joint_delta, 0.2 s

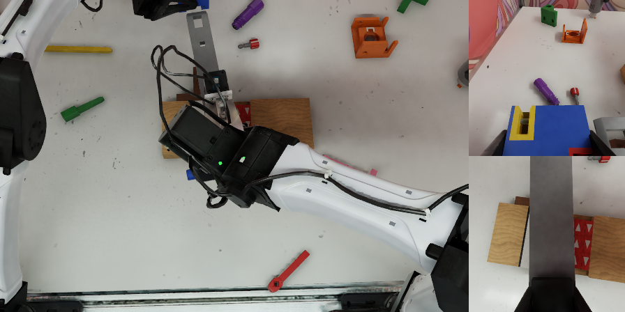R joints 57 98 69 -39 22 42, 264 -17 104, 51 8 -85, 17 -99 1, 30. L joints -13 143 125 -36 55 49, 534 37 123, 14 -88 -46, -99 -16 1, 64. Camera 0 0 854, 31 -5 -95, -3 -100 4

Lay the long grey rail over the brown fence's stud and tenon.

R497494502500495497470 L500478484520497493459
